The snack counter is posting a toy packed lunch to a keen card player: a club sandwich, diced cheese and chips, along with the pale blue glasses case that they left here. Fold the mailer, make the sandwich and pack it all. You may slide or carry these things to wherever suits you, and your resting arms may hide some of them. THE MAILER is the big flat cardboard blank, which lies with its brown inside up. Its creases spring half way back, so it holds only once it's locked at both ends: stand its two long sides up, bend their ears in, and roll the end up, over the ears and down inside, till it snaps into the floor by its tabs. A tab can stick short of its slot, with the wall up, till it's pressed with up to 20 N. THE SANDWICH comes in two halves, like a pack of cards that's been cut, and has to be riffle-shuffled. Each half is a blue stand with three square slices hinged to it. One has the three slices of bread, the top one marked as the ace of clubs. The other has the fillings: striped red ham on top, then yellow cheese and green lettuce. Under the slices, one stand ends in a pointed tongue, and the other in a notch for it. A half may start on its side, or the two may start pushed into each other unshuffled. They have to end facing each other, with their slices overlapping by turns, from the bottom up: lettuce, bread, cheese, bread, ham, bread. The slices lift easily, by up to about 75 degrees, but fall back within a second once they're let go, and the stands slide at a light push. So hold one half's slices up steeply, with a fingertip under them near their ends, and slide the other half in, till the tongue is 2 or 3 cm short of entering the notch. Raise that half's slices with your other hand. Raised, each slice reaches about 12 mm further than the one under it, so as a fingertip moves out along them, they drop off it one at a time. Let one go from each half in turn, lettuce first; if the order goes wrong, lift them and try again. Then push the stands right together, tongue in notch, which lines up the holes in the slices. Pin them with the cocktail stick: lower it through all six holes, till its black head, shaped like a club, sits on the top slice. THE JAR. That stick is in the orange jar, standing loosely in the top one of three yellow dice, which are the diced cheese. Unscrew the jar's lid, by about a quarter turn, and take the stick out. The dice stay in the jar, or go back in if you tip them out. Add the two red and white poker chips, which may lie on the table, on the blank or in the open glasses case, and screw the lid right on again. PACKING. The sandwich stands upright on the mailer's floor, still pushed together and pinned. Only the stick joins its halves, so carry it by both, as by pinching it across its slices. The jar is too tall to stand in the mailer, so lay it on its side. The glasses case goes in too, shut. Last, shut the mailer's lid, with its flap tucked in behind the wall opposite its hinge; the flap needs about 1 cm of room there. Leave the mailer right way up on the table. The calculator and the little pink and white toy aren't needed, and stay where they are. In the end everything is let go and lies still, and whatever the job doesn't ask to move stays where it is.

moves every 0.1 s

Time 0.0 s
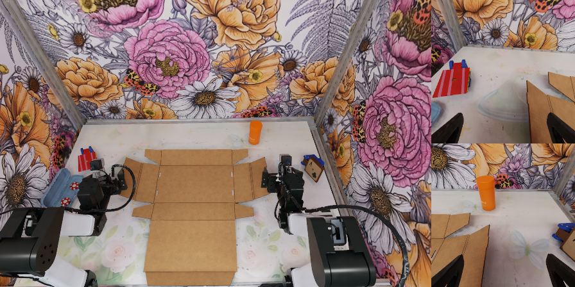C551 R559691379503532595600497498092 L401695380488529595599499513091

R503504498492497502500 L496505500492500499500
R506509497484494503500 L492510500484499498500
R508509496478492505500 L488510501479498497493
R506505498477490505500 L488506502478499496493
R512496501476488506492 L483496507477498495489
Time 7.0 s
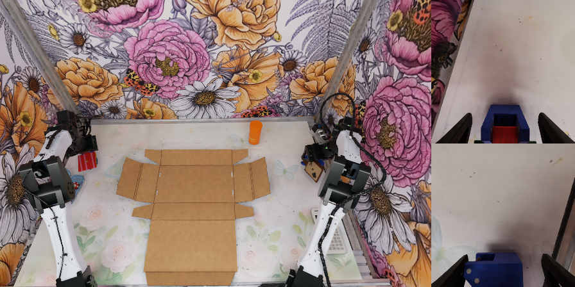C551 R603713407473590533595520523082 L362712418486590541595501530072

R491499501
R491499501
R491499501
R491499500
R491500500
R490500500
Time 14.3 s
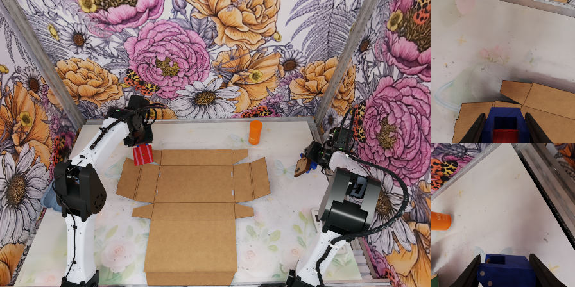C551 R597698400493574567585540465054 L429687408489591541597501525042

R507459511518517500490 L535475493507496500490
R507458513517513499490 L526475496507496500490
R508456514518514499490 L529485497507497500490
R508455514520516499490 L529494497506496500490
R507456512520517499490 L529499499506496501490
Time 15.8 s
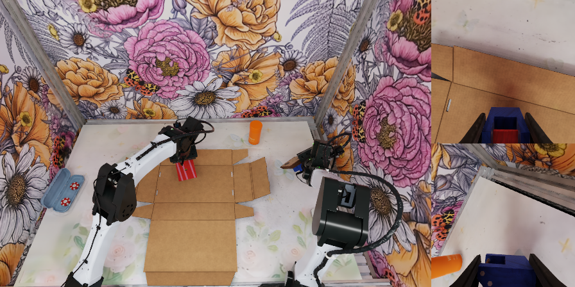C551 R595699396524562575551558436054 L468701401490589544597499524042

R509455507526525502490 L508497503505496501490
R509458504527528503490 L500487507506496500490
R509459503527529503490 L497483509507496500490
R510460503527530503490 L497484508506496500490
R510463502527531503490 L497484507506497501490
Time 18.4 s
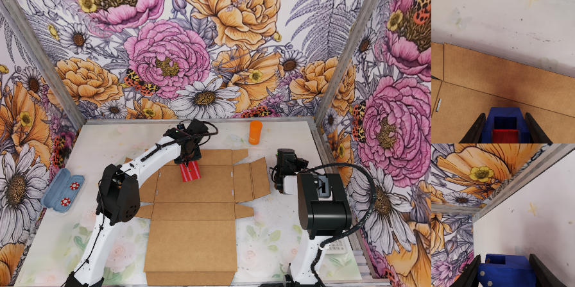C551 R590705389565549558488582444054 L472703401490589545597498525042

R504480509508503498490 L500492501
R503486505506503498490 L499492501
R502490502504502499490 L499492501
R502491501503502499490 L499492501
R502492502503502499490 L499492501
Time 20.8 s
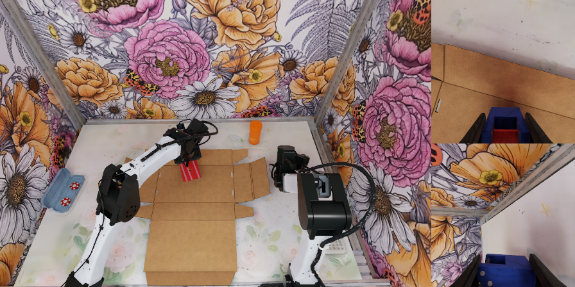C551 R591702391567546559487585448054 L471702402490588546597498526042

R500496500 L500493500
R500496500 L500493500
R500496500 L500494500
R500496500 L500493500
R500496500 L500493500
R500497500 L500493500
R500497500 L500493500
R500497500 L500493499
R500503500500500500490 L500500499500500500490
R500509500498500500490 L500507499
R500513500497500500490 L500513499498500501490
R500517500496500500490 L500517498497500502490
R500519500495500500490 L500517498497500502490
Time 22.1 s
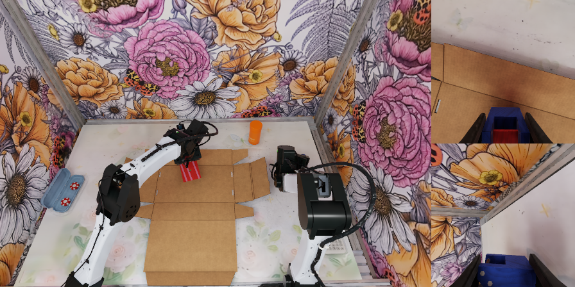C551 R591703391567546558487585448054 L471703402489588546597498526042

R500519500495500500490 L500518498497500502490
R500518499496500500490 L499521498497500502490
R500518499496500500490 L499523498496500502490
R500520499495500500490 L499526498496500503490
R500521499495500500490 L499529498495500503490
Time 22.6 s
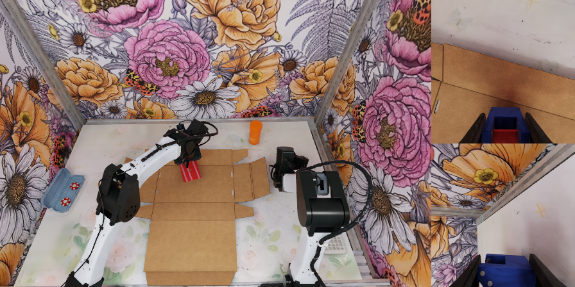C551 R591705391567547557487583446054 L471703402490588546597498526042

R500519500495500500490 L499530498495500503490
R500516499496500500490 L499530498495500503490
R500513500497500500490 L499529498495500503490
R500513499 L499526498496500503490
R500513499 L500525498496500503490
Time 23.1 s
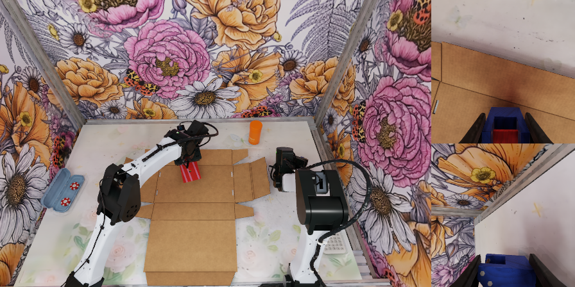C551 R591707391567548557487583445054 L471705402489588546597499526042

R500513499497500500490 L500525498496500503490
R500513499 L499525498496500503490
R500512499 L498525499496500503490
R500511498 L499525499496500502490
R500506499 L499525498496500502490
R500503499 L499525498496500502490
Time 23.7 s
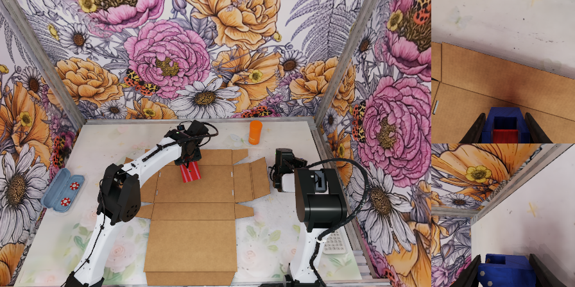C551 R591709391567549556487582444054 L471705402489588546597499526042

R500503499 L500525498496500503490
R500503499 L499525497495500503490
R500503499 L499525497495500503490
R500503499 L498525497495500503490
R500503499 L499525497495500503490
R500503499 L499524497495500503490
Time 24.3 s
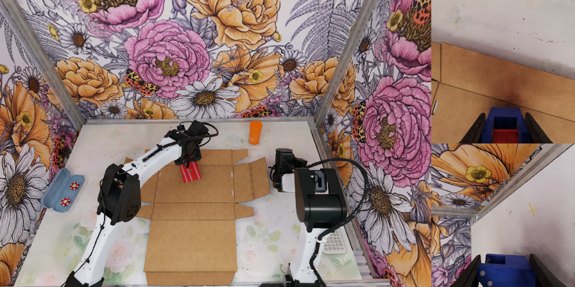C551 R591709391567549556487582444054 L471705402489588546597499526042

R500503499 L499524497495500503490
L499524497495500503490
L499523497496500503490
L499522498496500502490
L498519498496500502490
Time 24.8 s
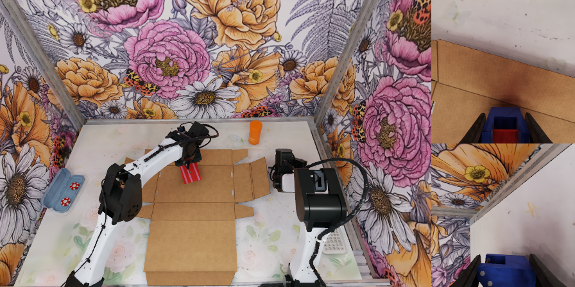C551 R591710391567549555487581443054 L471707402488589545596500526042

L499515498497500502490
L500514498497500502490
L500514498497500502490
L499514498497500502490
L499513498497500502490
L499513498497500501490
L498513498497500501490
L499513498497500501490
L500513498497500501490
L500513498497501502490
L500513498497501502490
L500513498497501501490
L499513498497500501490
L499513498497500501490
L500513497497501502490
L500513497497501502490
L500513498497501501490
L499513498497500501490
L500513498497500501490
L500513497497501501490
L500513498497501501490
L500513497497501502490
L500513497497501502490
L500513497497501501490
L499513498497500501490
L500513498497500501490
L500513497497501502490
L500513497497501502490
L500513498497501501490
L499513498497500501490
L499513498497500502490
L500513497497501502490
L500513498497501501490
L499513498497500501490
R500499500 L499513498497500501490
L500513497497501502490
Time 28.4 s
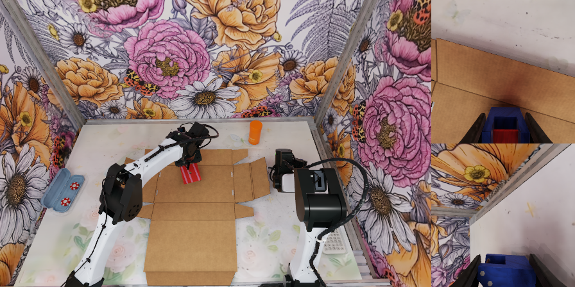C551 R591710391567549555487581443054 L471708402488589544596500527042

R500498500500500500517 L500513498497501502519
R500498500500500500517 L500513498497501501519
R499498496500500500513 L501498494499501500514
R497499491 L503486488501502499500
R497499490 L503479486501503499500
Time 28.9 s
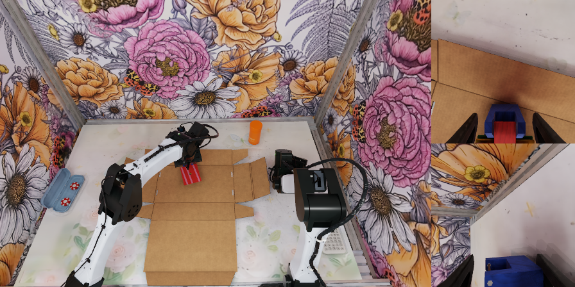C551 R590711390567549556488581443069 L471706401488589545596500526059

R496497487 L505467482503504497500
R496492486 L508459480504504496500
R496490485 L508458481507508494500
R496490484 L509458485509511492500
R495494484 L503469488510516492500
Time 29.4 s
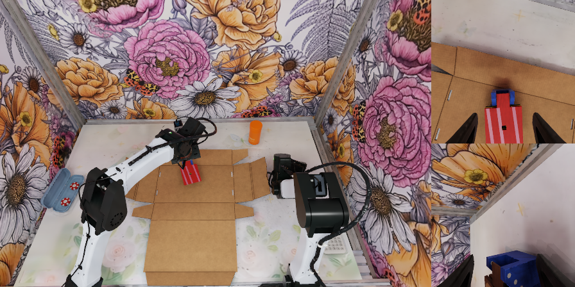C551 R589710386567548556488582444070 L472691396495585553597492522059

R495499481 L501476491511521492500
R495500481 L497488490509525493500
R496500480 L495492492509527494500
R496499481 L492496493508528495500
R495500482 L493498492507528496500
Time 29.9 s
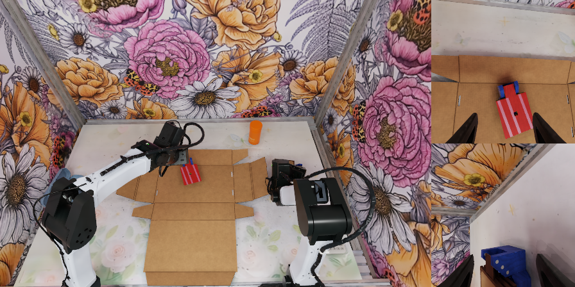C551 R586709379567548557488583445070 L466685390514579560599486496059

R496501486 L500498494506523497500
R498501490 L502499495505520497500
R500501493497501500500 L503500495505518498500
R501501494497501500500 L499503493503516498500
R501501494497500500500 L498502494503514498500
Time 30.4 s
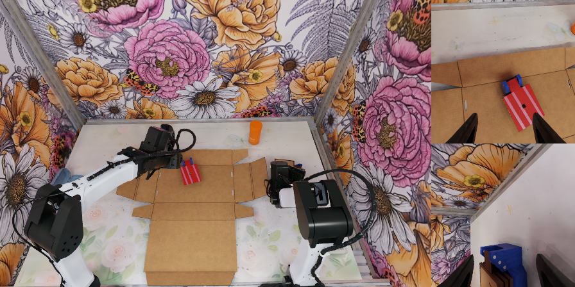C551 R585709378568547557488583446070 L462686388524576560597487479059

R501502494497500500500 L499500495503513498500
R500502494497500500500 L502500496503511498500
R500502494497500500500 L503502495501509499500
R500502494497500500500 L502505494499506499500
R500502495497500500500 L501506494498505500500
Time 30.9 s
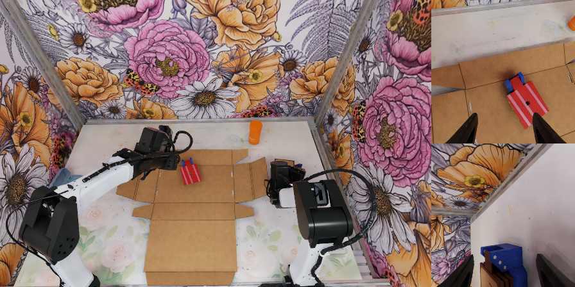C551 R585709378568547557488583446070 L460685388526575560596488473059

R500502495497500500500 L501506494498504499500
R500502495497500500500 L501506494498504499500
R500502495497500500500 L501506494498504499500
R500502495497500500500 L501506494498504499500
R500503495497500500500 L501506494498504499500
R501504496497500500500 L501506494498504499500
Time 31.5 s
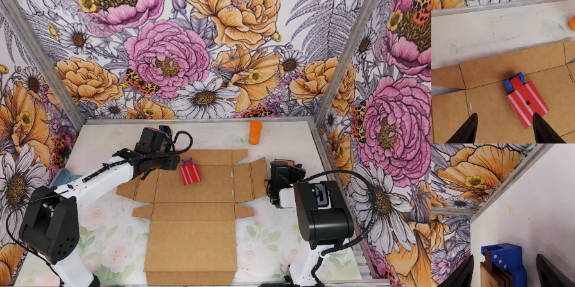C551 R585708377568548556488583445070 L460686388526576560595489472059

R501503497 L501506494498504499500
R501502498 L502504495498503499500
R500502498 L503501497499502498500
R501502499 L503500498
R501502499 L502500498
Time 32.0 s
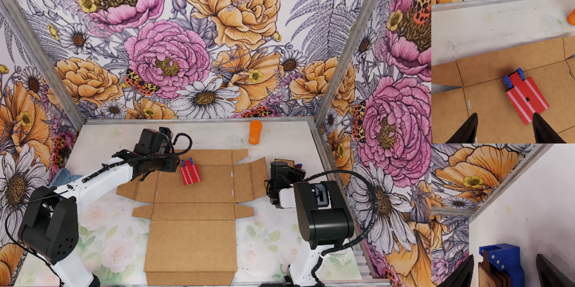C551 R585709377568548556488582444070 L460687386528576558595488470059

R500502499
hold
hold
hold
R501502499
hold
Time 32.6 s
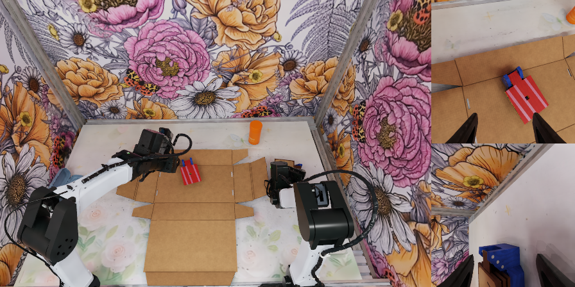C551 R585709376568548556488582444070 L460687386528577558595487470059

L501499501
L501498502
L501499501
R497487497495493503500 L500499501
R494472494491485505500
R492465496487479506500
R492469498484475506500
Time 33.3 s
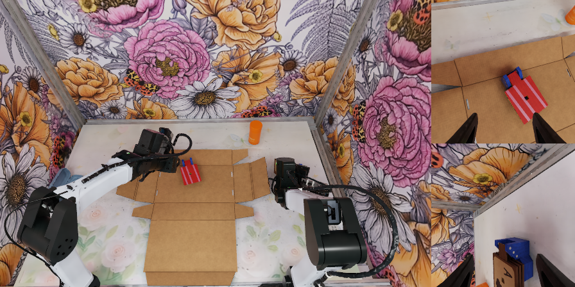C551 R585700375562551560490581442070 L460687386529576558594487470059

R491487504479472505500
R490495509478470505500
R490497512480469505500
R490496512482468505500
R490495512484468505500
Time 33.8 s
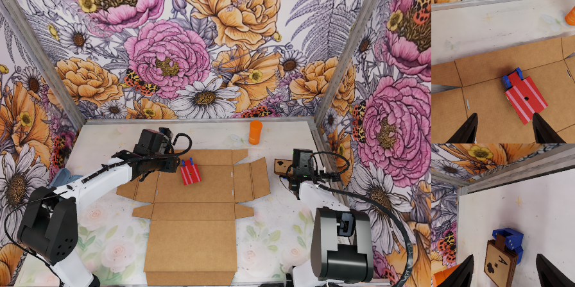C551 R586695376540569560507563422070 L460687386529576558594487470059

R489495512485468505500
R490496512485468506500
R490500512484468506500
R491503510483469506500
R490503508483470507500
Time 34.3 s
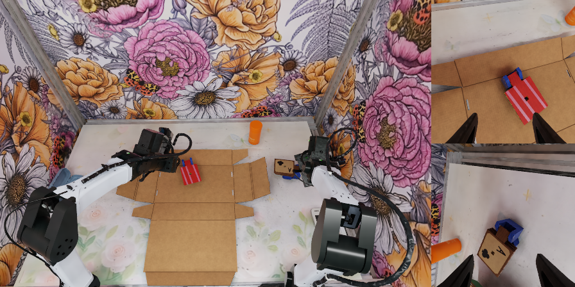C551 R586693379520581556527550418070 L460687386529576558594487470059

R490503506484471507500
R491503504484471507500
R492504503484472508500
R493505502484472508500
R493505501484472508500
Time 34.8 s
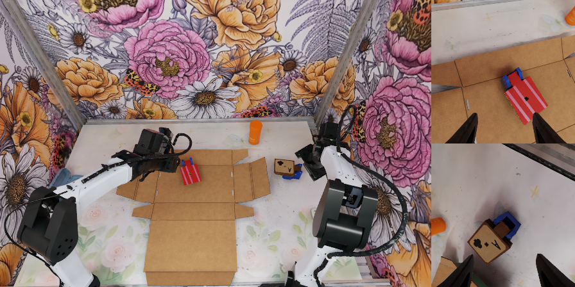C551 R587693382501592539551533421070 L460687386529576558594487470059

R493506499484472509500
R492505498484473509500
R493506496483473510500
R494505499487476509500
R495504502490480508500
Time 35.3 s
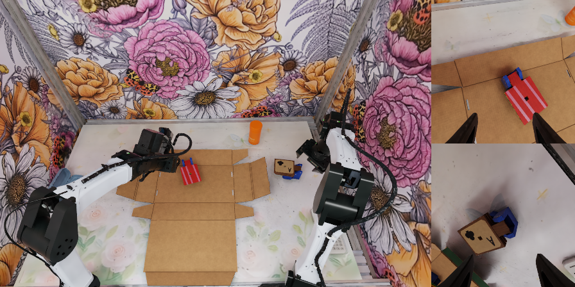C551 R588694385489597521571523434070 L460687386529576558594487470059

R496504502493484507500
R496502504496487506500
R496502503497490506500
R496503501501474503500
R496503501505458500500
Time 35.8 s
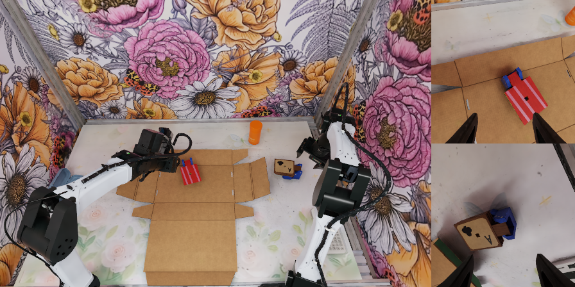C551 R589694387486598515584520449070 L460687386529576558594487470059

R495504501508445497500
R495503502510438496500
R496503503511434495500
R495503503511432495500
R496503503511431495500
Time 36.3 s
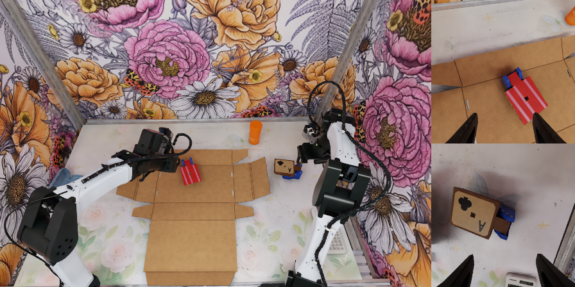C551 R588694387486598514597511520070 L460687386529576558594487470059

R496503503511431495500
R495503502511431495500
R495504501511431495500
R495504501511431495500
R495504501511431495500
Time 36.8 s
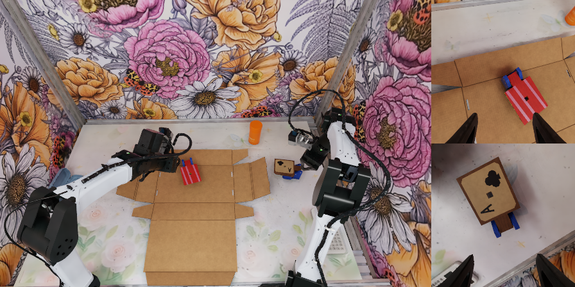C551 R588694387486598514552495585070 L460687386529576558594487470059

R497504503508450497500
R500504505506469498500
R502504507504484500500
R503504508503492500500
R502505505501496501500
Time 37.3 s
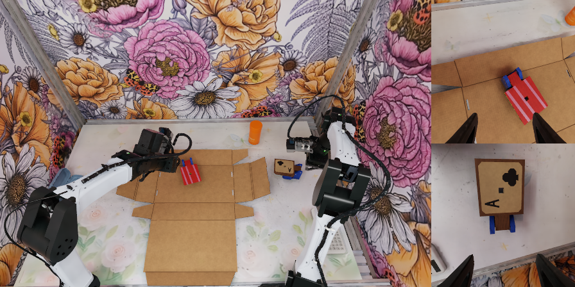C551 R589693389488598517520486597070 L460687386529576558594487470059

R502505504500497502500
R500505502500498503500
R499505502499499504500
R499505502499499504500
R499505501499499504500
R499505501499499504500
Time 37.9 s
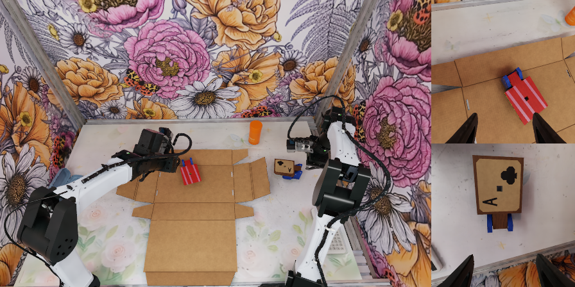C551 R589693389488598517519485597070 L460687386529576558594487470059

R499505501499500504500
R499505501499500504500
R499505501499500504500
R499505501499500504500
R499505500499500504500
R499505500499500504500
R496516501496500505500
R492527503493500506500
R490535503491500507500
R489536502491500507500
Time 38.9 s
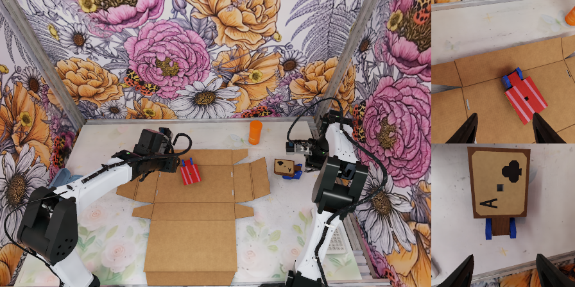C551 R590699390487598513519489598070 L460687386529576558594487470059

R489523502494500506500
R488517502495500505500
R488514503496500505500
R488516502495500505500
R489514500496500505500
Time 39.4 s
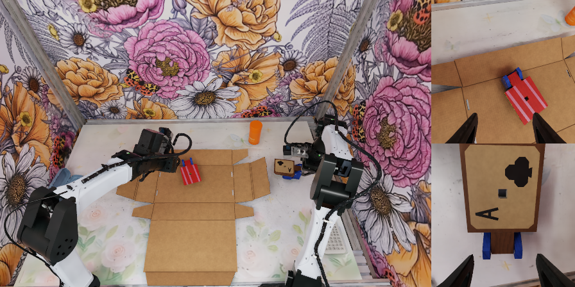C551 R588707390485599507518496598070 L460687386529576558594487470059

R490513500496500505500
R490511500497500505500
R490513501496500505500
R490515501496500505500
R489514502496500505500
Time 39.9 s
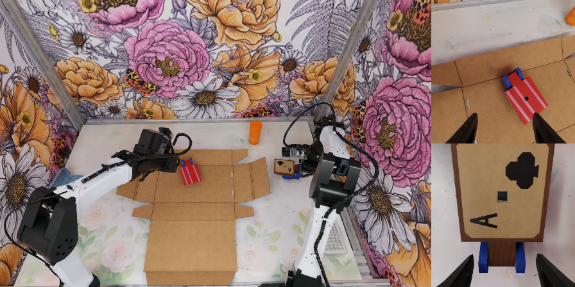C551 R588711390484599504518498598070 L460687386529576558594487470059

R489512501497500505500
R490508501498500505500
R491506500498500504500
R491505500498500504500
R491505500498500505500
R491505499498500505500
R491505499498500505500
R491505499498500504500
R491505499498500504500
R491505499497500505500
R490505499497500505500
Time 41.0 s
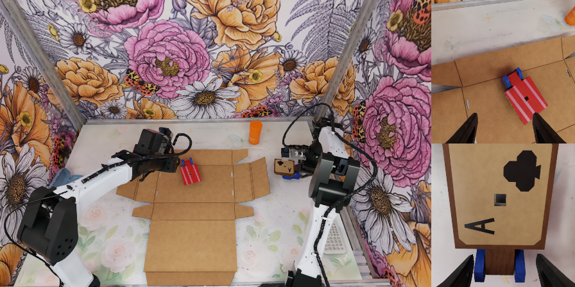C551 R588712391484599504518499598070 L460687386529576558594487470059

R490505499497500505500
R490505497497500505500
R490504497497500505500
R490505497497500505500
R490505497497500505500
R490505497497500505500
R490505497497500505500
R490505497497500505500
R490504498497500505500
R492502498498501504500
